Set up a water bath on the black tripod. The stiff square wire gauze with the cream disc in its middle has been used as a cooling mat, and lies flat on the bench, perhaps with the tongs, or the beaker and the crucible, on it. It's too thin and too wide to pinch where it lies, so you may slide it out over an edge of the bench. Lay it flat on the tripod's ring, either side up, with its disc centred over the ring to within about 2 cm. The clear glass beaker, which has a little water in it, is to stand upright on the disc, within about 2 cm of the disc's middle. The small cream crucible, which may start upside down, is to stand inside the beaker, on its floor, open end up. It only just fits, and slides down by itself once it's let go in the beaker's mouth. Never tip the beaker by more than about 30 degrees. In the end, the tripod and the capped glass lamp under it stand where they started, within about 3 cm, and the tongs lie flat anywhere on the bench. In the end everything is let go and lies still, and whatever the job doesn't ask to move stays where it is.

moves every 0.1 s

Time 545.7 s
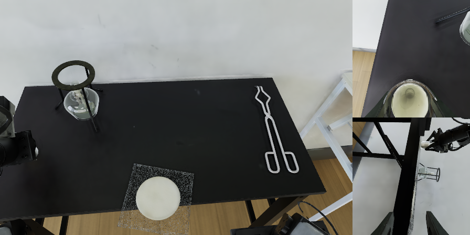C552 R506640277424515563486401506045 L414635331486578562597498524049

R496496497498500504500
R498496499
R498496499
R499496500
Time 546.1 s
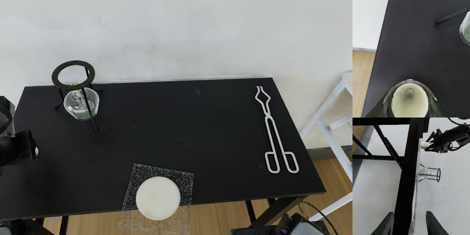C552 R505640277424515563487401507045 L414635331486578562597498524049

R499496500
R499496506500504502500
R500495513501507502500
R500495524499512503500
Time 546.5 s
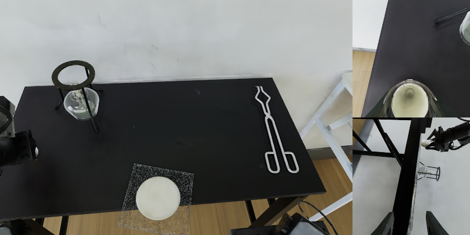C552 R506640279426515566484401505045 L414635331486578561597498524049

R498495531497517506500
R499494531498517504495
R501494526500514502495
R500494515500509503500
